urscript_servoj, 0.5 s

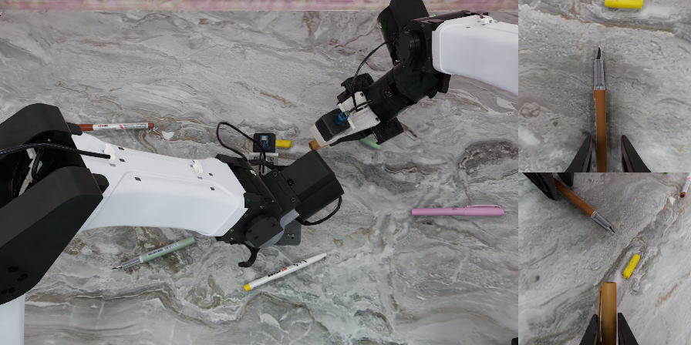R joints 15 119 85 -44 -35 -111, 385 -100 65, 0 60 -80, 77 51 38, 16. L joints -59 111 64 -26 -24 -53, 264 5 21, 49 -1 -87, -2 -100 0, 26. Camera -111 0 724, 54 2 -84, 2 -100 -1
servoj([0.2634, 2.0786, 1.4808, -0.7730, -0.6120, -1.9344]) # right
rq_move(210) # right
servoj([-1.0217, 1.9365, 1.1247, -0.4504, -0.4274, -0.9289]) # left
rq_move(185) # left

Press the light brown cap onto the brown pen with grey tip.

rq_move(255) # right
servoj([-1.0125, 1.9638, 1.1271, -0.4456, -0.4293, -0.9342]) # left
rq_move(198) # left
